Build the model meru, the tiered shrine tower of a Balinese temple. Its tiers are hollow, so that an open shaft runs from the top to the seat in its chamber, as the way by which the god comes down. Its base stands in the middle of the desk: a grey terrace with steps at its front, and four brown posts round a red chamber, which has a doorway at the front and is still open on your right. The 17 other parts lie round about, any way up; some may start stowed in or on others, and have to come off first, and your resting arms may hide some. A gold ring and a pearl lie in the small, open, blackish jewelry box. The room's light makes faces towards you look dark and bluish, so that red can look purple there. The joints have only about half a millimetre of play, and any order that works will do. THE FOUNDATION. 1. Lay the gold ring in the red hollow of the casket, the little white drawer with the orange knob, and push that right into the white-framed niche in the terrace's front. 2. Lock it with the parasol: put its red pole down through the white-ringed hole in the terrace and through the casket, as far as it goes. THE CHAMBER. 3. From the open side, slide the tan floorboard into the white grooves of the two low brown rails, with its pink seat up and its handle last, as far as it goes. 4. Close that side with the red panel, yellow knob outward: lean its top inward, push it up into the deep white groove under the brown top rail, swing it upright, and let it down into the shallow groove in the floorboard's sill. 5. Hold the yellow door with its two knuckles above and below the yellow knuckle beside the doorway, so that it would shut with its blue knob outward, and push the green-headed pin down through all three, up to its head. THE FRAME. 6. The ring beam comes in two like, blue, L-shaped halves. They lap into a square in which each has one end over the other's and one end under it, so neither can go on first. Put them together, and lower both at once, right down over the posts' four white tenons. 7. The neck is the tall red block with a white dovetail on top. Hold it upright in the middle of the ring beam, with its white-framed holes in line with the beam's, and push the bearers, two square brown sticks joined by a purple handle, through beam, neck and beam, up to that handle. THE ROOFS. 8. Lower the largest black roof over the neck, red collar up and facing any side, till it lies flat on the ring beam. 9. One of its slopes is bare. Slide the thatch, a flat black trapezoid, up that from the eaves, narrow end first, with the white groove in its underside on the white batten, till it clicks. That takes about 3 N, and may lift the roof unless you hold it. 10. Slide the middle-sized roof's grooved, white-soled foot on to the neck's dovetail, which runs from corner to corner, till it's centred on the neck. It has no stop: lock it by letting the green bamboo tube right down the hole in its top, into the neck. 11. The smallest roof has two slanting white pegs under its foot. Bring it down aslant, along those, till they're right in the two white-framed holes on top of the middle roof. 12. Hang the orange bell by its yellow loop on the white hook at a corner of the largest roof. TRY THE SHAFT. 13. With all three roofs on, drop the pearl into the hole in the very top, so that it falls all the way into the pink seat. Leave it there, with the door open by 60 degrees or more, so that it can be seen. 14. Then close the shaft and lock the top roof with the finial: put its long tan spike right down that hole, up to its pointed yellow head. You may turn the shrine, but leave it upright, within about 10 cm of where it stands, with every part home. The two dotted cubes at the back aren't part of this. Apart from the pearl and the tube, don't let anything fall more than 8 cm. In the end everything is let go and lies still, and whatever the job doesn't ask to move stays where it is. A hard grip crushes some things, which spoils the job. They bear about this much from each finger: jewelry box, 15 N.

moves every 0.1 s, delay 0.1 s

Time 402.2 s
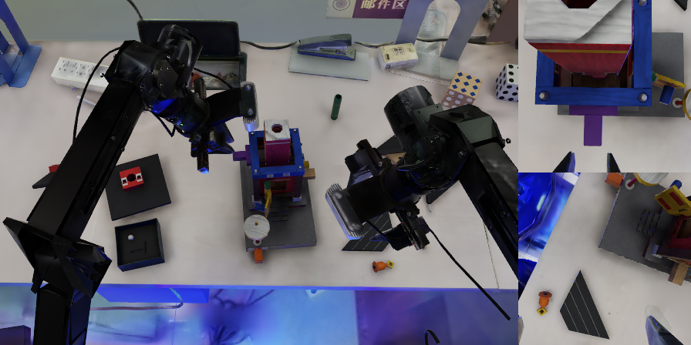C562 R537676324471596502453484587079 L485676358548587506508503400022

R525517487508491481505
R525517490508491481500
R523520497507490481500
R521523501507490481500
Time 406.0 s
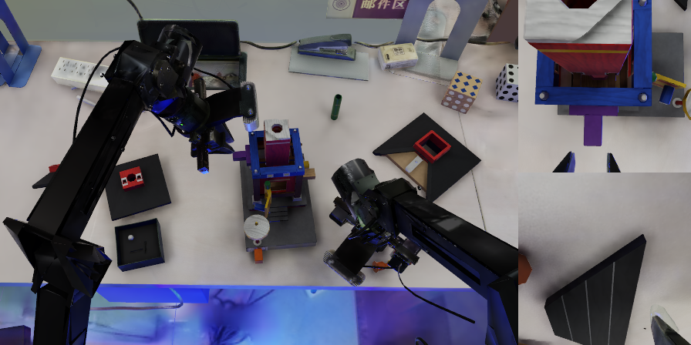C562 R549716332518597519427500568083 L485676358548587506508503400022

R500507503
R500506503
R500503502
hold
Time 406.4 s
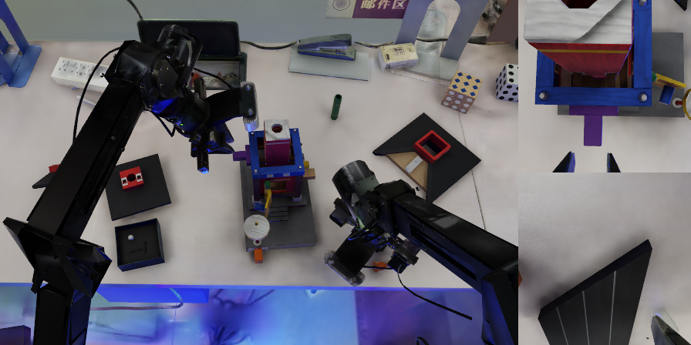C562 R549718333518596519427500568083 L485676358548587506508503400022

R499500501500499501463
R499500501500499501463
R499500501500500501476
R499500501500500501490
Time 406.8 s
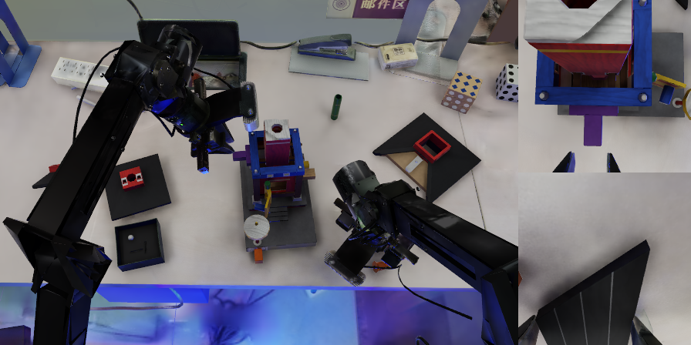C562 R550719333518596519426500568057 L485676358548587506508503400022

R499500501500500501491
R499500501500500500491
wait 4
L502493506504501497500
L504486512509503494500
L507486518514505491500
L509487519517507489500
